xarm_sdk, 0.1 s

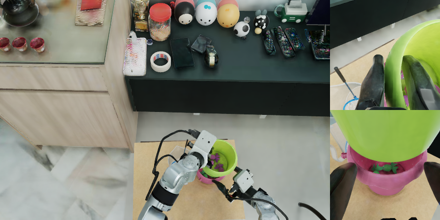R 324 -164 288, 72 60 -35, 63 -77 -1, 71. L 398 -104 378, 62 -46 -64, -60 -80 0, 18. Camera 59 32 1295, 46 -1 -89, -5 -100 -2
right.set_servo_cartesian([324.1, -164.1, 287.6, -178.3, -69.5, 37.8])
right.set_gripper_position(850)
left.set_servo_cartesian([398.5, -104.3, 377.7, 179.9, -50.4, -36.9])
left.set_gripper_position(221)

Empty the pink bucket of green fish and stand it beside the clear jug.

right.set_servo_cartesian([324.1, -164.3, 287.6, -178.3, -69.5, 37.7])
left.set_servo_cartesian([399.2, -105.3, 384.4, 180.3, -51.2, -37.2])
left.set_gripper_position(0)
